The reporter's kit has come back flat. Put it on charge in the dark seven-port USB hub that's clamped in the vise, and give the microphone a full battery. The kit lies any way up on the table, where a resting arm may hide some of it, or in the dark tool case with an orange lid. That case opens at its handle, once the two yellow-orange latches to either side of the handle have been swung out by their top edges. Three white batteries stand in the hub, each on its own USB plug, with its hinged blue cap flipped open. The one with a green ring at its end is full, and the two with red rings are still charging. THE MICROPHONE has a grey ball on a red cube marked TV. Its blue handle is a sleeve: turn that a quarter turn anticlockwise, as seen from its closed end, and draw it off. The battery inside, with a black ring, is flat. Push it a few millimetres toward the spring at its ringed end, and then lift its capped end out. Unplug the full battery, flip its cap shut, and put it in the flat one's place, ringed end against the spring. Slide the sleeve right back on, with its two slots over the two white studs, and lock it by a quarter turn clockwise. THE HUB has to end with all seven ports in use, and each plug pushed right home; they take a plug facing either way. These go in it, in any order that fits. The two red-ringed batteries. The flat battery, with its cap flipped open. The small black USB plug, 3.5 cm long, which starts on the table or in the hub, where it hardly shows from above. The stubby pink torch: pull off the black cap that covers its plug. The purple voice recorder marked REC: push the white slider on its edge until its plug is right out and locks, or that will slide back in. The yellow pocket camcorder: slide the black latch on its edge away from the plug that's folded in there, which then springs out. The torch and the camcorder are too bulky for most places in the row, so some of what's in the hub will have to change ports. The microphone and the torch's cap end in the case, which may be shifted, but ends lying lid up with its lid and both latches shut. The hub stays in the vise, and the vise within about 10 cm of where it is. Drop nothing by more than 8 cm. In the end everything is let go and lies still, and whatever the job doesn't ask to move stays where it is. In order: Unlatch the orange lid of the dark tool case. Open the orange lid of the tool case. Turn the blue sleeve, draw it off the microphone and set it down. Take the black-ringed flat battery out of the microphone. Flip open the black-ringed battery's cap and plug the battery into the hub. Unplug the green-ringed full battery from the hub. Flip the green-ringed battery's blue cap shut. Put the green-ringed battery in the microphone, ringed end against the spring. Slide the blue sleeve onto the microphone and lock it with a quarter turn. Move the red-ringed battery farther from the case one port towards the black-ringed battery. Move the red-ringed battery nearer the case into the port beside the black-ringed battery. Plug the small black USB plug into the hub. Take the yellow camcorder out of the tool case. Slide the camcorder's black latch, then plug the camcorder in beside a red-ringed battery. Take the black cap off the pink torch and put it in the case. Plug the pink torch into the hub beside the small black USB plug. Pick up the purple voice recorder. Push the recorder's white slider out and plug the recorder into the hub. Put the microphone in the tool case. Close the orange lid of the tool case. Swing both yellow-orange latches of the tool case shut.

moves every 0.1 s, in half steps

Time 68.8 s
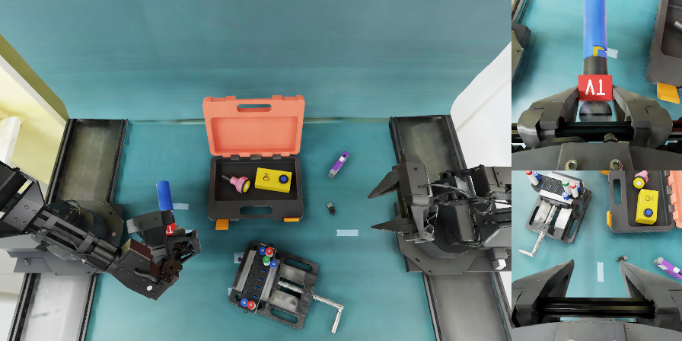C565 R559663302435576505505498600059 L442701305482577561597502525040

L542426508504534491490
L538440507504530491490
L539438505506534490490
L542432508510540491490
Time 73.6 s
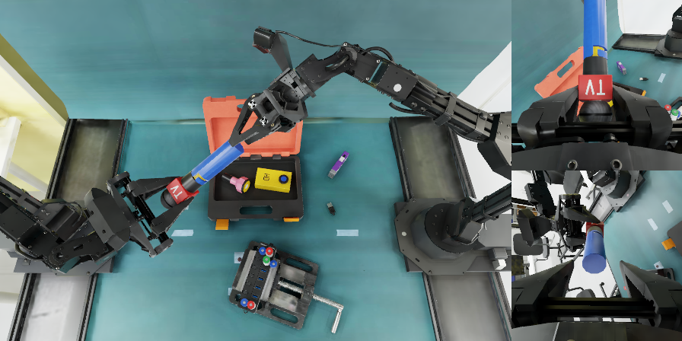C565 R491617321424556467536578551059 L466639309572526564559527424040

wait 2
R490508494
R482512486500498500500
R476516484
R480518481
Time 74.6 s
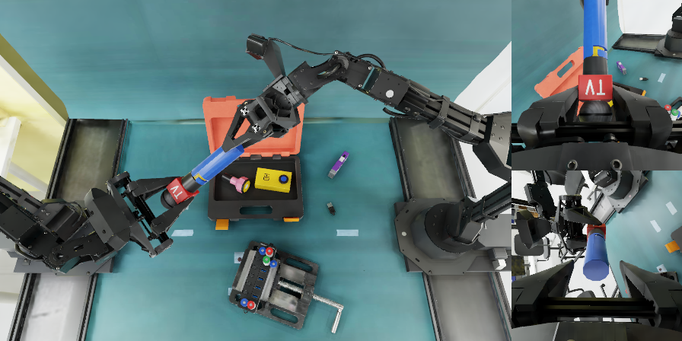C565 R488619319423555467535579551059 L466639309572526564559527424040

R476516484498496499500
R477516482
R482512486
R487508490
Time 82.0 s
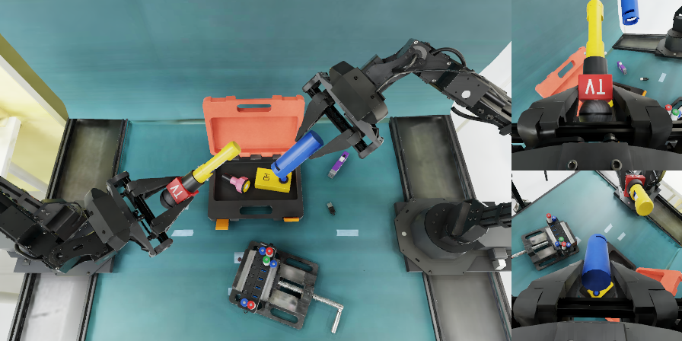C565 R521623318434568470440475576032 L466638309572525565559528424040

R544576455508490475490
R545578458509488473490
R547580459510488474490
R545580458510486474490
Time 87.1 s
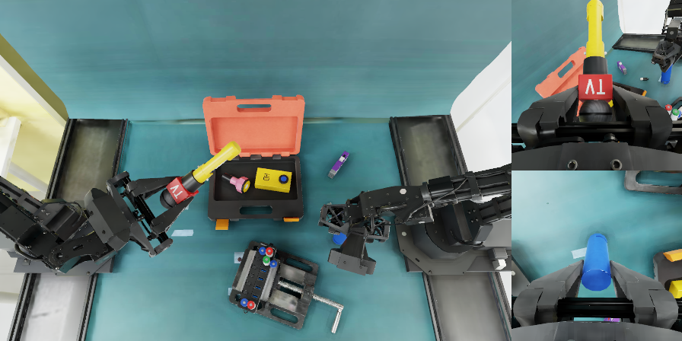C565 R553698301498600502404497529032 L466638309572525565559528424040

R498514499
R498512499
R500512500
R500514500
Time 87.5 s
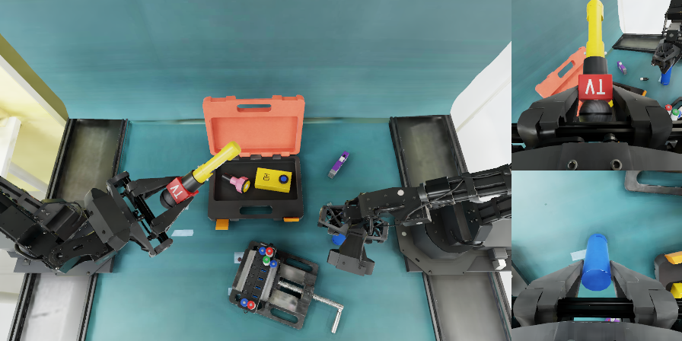C565 R552699301497600502404497529032 L466638309572525565559528424040

R500500500
R500500500
R500498500
hold
R503498499
R503494499
R500494500
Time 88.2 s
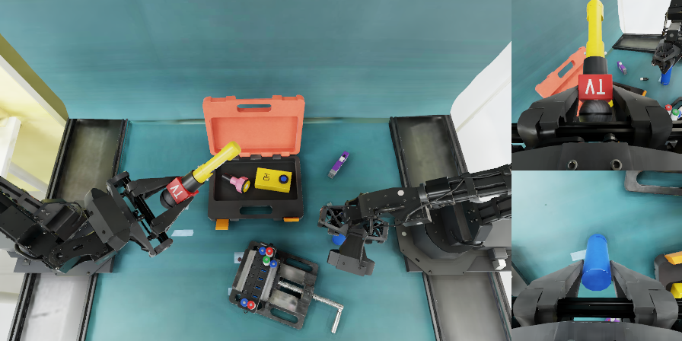C565 R553699301498600502404497529033 L466638309572525565559528424040

R498494499
R496494499
R496494500
R496494500499500502524
R496494499499500502524
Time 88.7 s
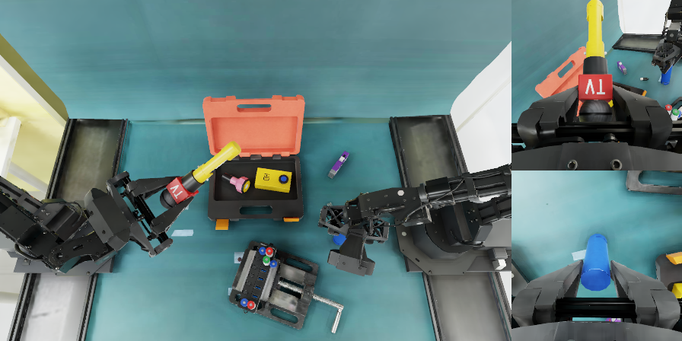C565 R553699301499600502404498529043 L466638309572525565559528424040

R496494500499500502520
R496494500
R494494500
R494496500
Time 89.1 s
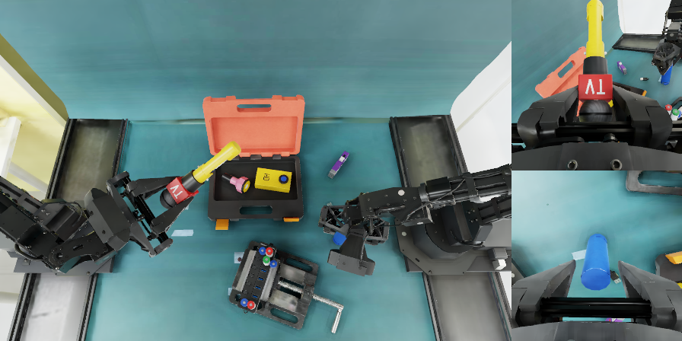C565 R553699301498600501404498529055 L466638309572525565559528424040

R496498500
L520518482498510510490
L538536466498520521490
L537534467496518520490
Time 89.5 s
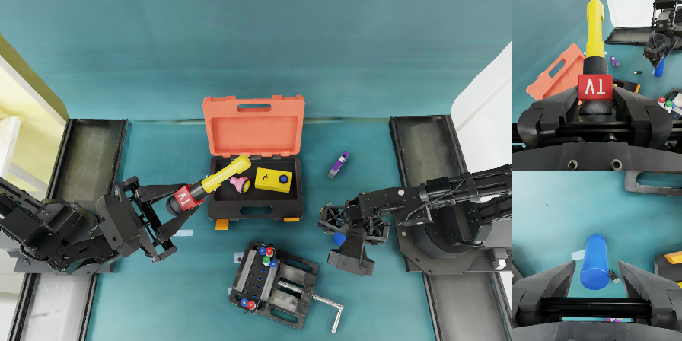C565 R553699301498600501404498529055 L470643305574531559551532420040

L538534466496520520490
L542536459494524521490
L537532463494520519490
L539530462493522517490
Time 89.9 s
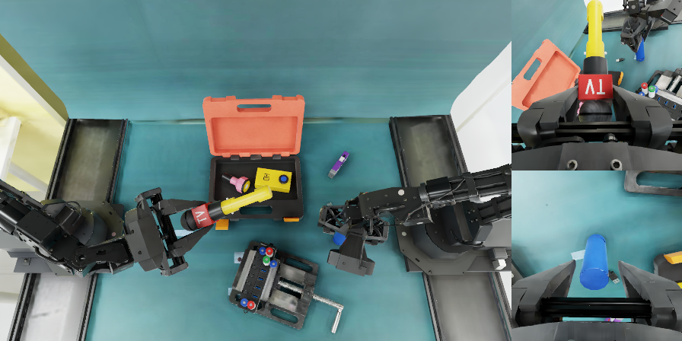C565 R553699301498600501404498529055 L477650298577542548535536414040

L542534454493526517490
L538528459492522514490
L540526456491524511490
L546526450489528511490
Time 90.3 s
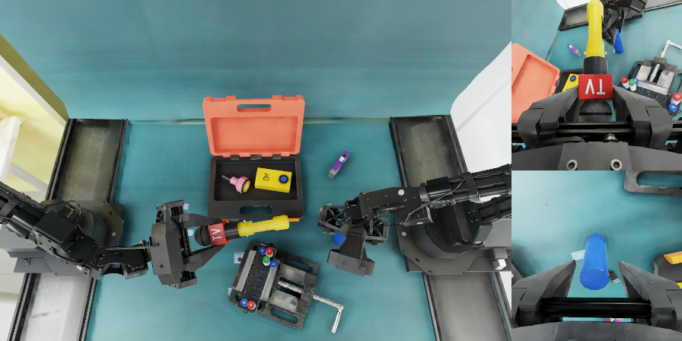C565 R552699301498600501404498529055 L483657290579551535517537409040

L543520453490526509490
R502472501 L544516451489526506490
R502444501 L548514444487530506490
R500440500 L544510451488528504490
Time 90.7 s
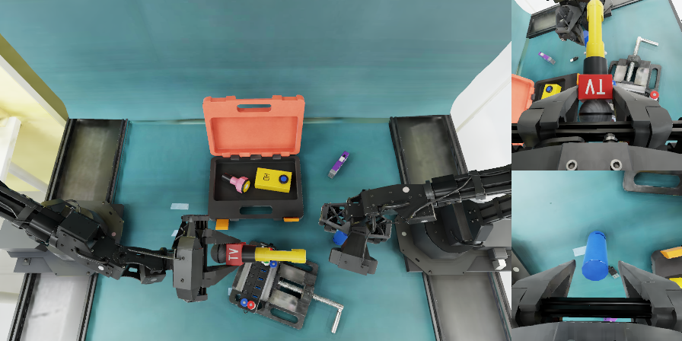C565 R553693301498600501404498529055 L491662280580557518498534406040

R490436498500506511500 L546504450486528498490
R479430498498512521500 L554500446483530495490
R475436497498512521500 L548496450485526494490
R477436499497516525500 L553488454483526489490
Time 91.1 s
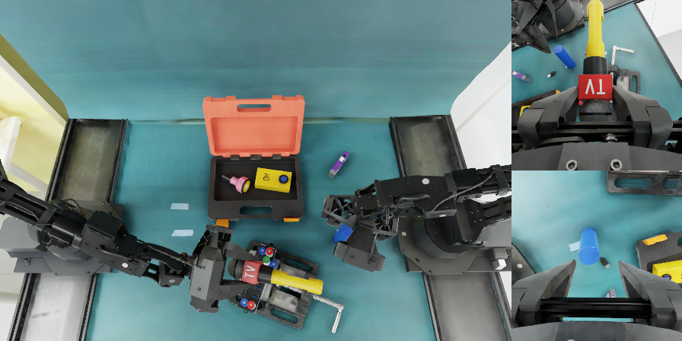C565 R550682300488599501407488534055 L499665272582557501481528406040

R476432501495520528500 L563478452481530484490
R478442500494518526500 L552476463484524485490
R481442503493518527500 L558464469483522478490
R479434504492522531500 L567456469482524471490
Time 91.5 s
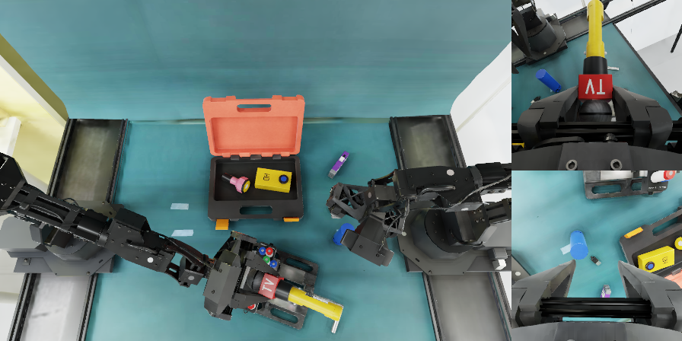C565 R548672301473596500413475544055 L509665265585550483468525409040

R481446503494518526500 L553460476484518476490
R483444504493520527500 L555450488484514470490
R484434507492522531500 L564440491483514463490
R487448506492516525500 L550444499482508469490
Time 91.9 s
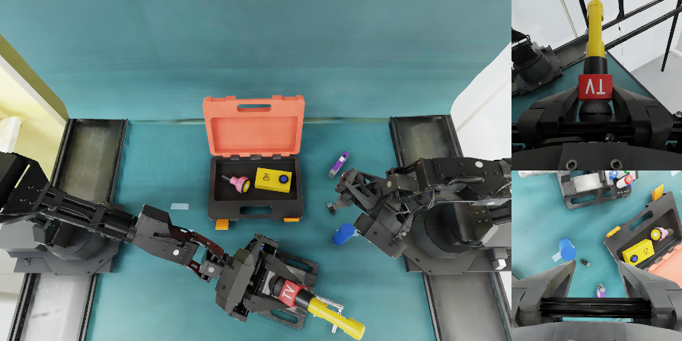C565 R546662301457590500424464554055 L518661261589536471461526412040

R487446506491518527500 L549436511484504465490
R487438506489522532500 L556428516487504458490
R487422506486524540500 L563420532486500449490
R491420507486524540500 L561416546487496447490
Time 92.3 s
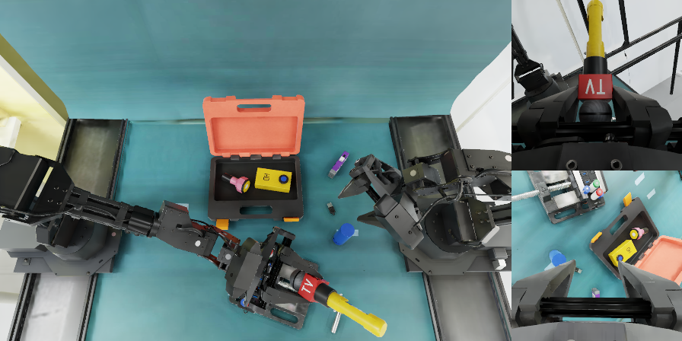C565 R545652302441580501439454565055 L528655264593515467464531412040

R491420505484522541500 L552416558487492447490
R492420503484520541500 L547416564489488446490
R496418500481518542500 L537416573491484447490
R496420499481518542500 L531418577493480448490
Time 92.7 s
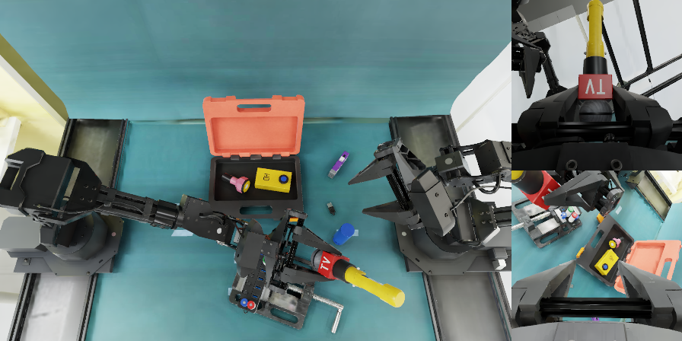C565 R546638302423563501459448575055 L536647273595488471478538410040

R499418493479514541500 L522420584495476448490
R498420488479512541500 L516424588496474451490
R499426482478506539500 L508430587497474454490
R497436480480502533500 L502438581497476460490
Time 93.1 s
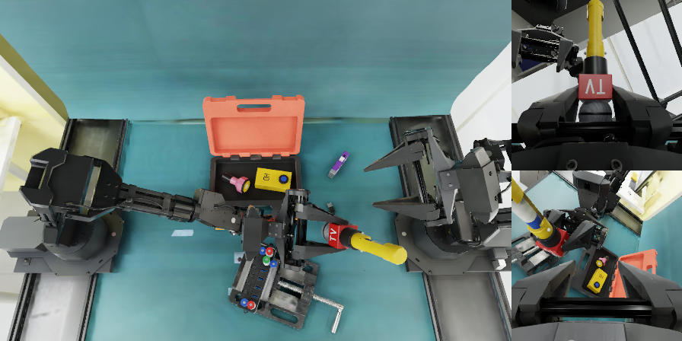C565 R548624301409542501477449583055 L539641286592466483499542409040

R496452477482500527500 L498442568496478466490
R494474483487500516500 L497450546495486476490
R492482482491496511500 L493450538496488479490
R492488484493496508500 L489454537497486480490
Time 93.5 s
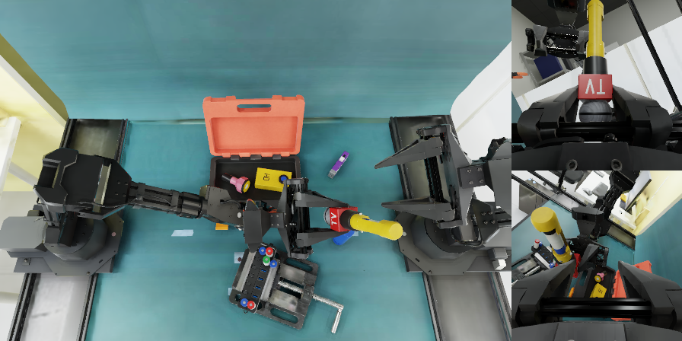C565 R548618298405531498483452586055 L540638292589457489510542410040

R490488481490496509500 L491456539497486480490
R490490481491496507500 L491458539497486481490
R492492484493496506500 L490458535496488483490
R491494485493496506500 L488458534498490484490
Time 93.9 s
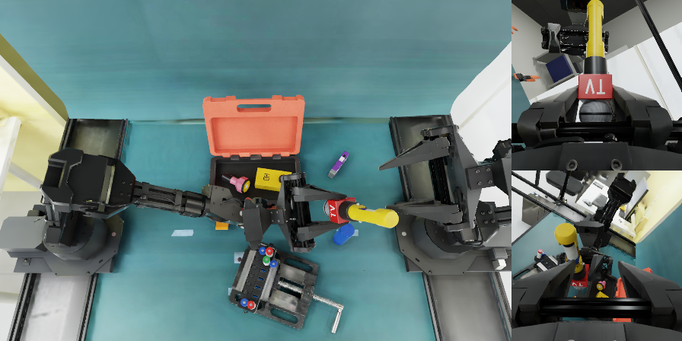C565 R549614296403525495484454588055 L540637296587452493517542411040

R491496485493496506500 L489458532498490484490
R491496485491496505500 L491460533498490484490
R490504487493496501500 L491460529497490486490
R489508491494498498500 L492464520496492488490
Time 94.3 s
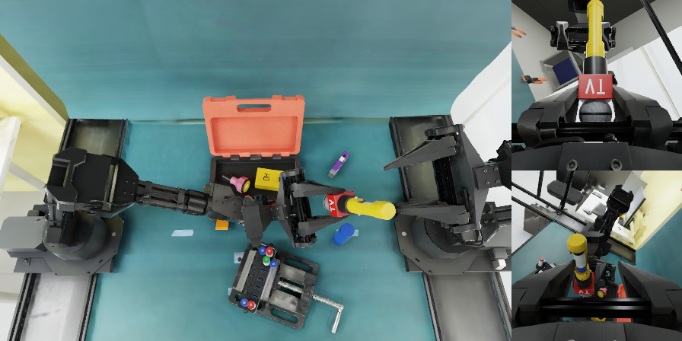C565 R549612295402521493485456589055 L540637299586449496521542412040

R488512493 L491462516496494490490
R489512496 L490462515497496490490
R489512496 L490460513497496490490
R489512496 L490462513497496492490
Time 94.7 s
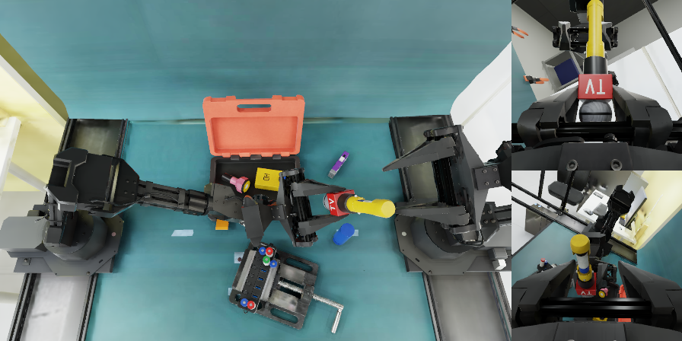C565 R549612295402521493484457589055 L540636300585448497522541412040

R491510496 L490466513497496492490
R494506498 L490468509499498493490
R496504499 L491474505
L497484503
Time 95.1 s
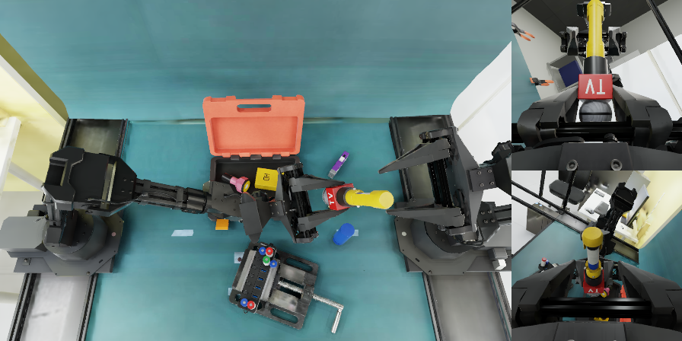C565 R548613294403522492483458589055 L539633301584445498524540412040

L498490499
L498496499
L500498496
hold
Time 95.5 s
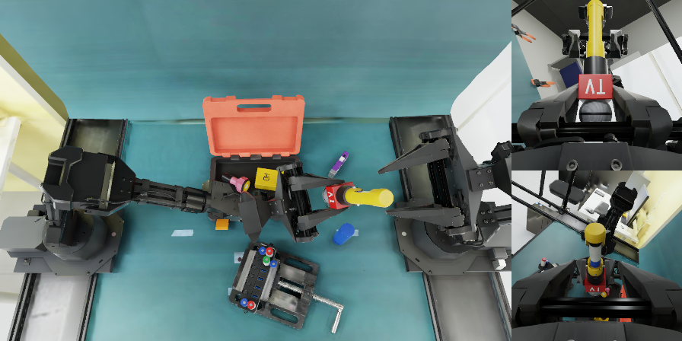C565 R548613294403522492483458589055 L538632301583445498525540412040

hold
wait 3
R490504498501498503478
R480508496501498503478
R475510497501498503488
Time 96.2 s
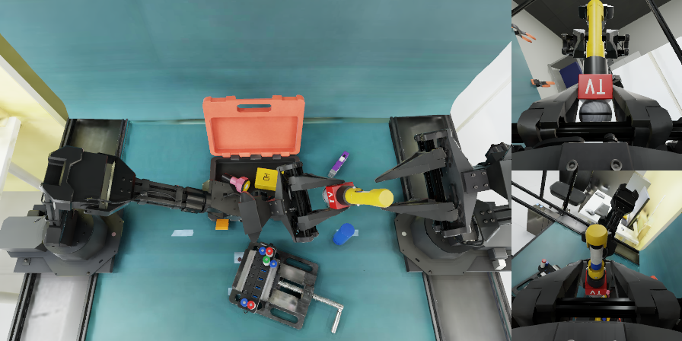C565 R545614294403521491483457589034 L538632301583445498525540412040

R483506500
R488504497
R487504499
R486504498
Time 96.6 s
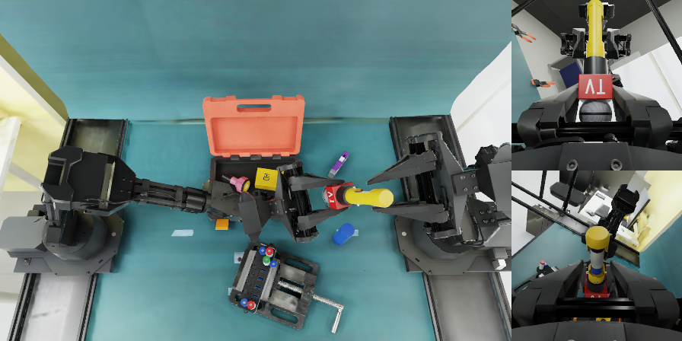C565 R543615293403521491483457588034 L538632301583445498525540412040

R486506497500498500500
R486506497
R492502499
R495498502
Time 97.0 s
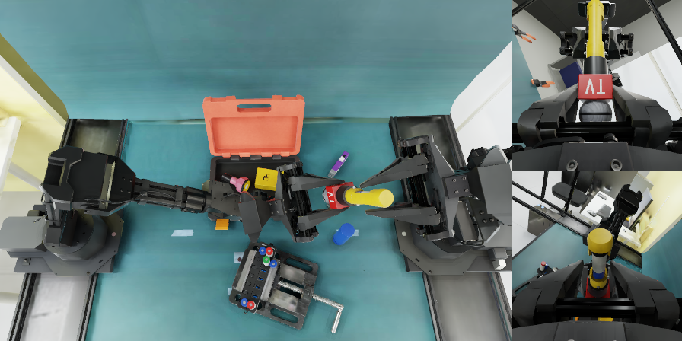C565 R541616292403521490481457588034 L538632301583445498525540412040

hold
hold
hold
R501496503
R501498503
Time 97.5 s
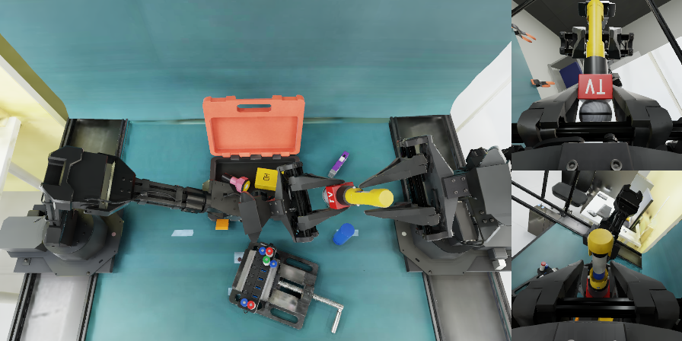C565 R541616292403521490481457588034 L538632301583445498525540412040

hold
R500498504
hold
hold
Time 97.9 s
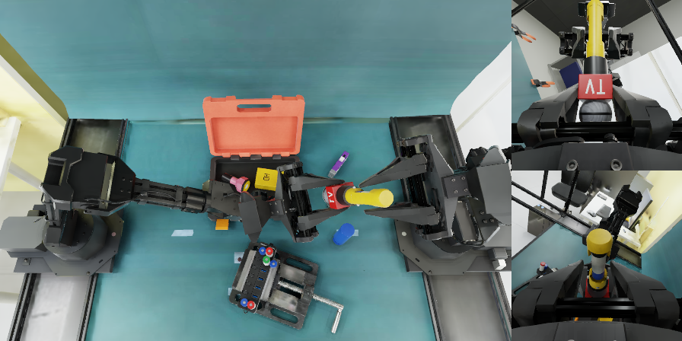C565 R540616293403521490482457588034 L538632301583445498525540412040

R502500501499500502466
R500500500501500503466
R502498501502500501480
R501502498500500500485
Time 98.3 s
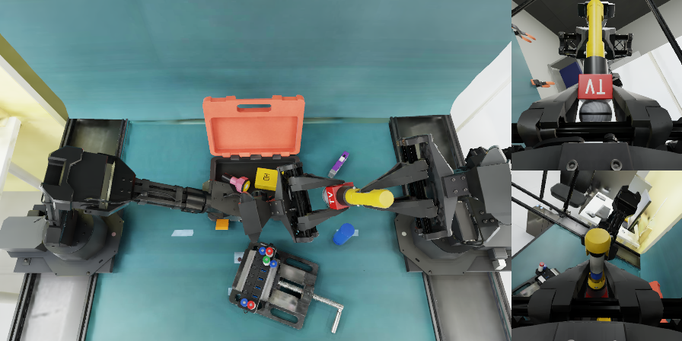C565 R540616293403520490482456588015 L538632301583445498525540412040

R501500498500500500485
R501500498500498500485
R502490494499498502490 L503512510499498504490
R505480493498498506490 L506522517498496506490
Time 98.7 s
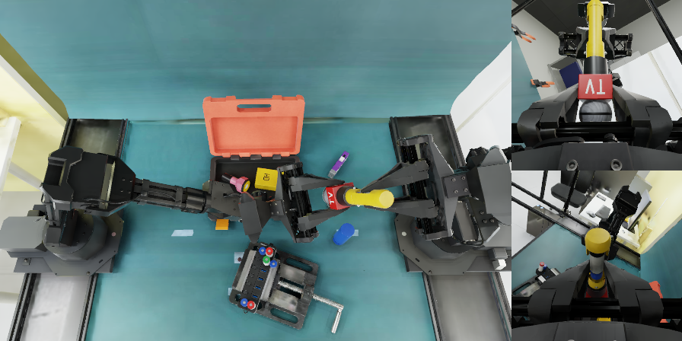C565 R541616293403520490482456588015 L538632301583445498525540412040

R504476495498498506490 L506528522499496508490
R506470491499498508490 L507530525499496508490
R505470493499498508490 L505528524499496508490
R504472491499498508490 L505528524499494508490
